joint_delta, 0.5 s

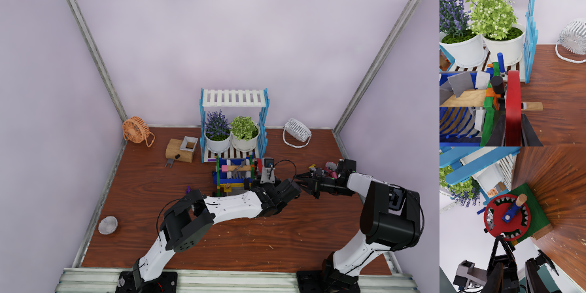R joints -19 99 52 -33 -75 37, 332 -245 126, 35 90 -27, -49 -7 -87, 25. L joints -64 123 94 -17 -59 -40, 348 -105 147, 92 4 -39, 2 -100 -4, 16. Camera -115 58 882, 64 0 -77, 0 -100 0

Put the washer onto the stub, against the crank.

R500500500500500500499 L505496493506504497507
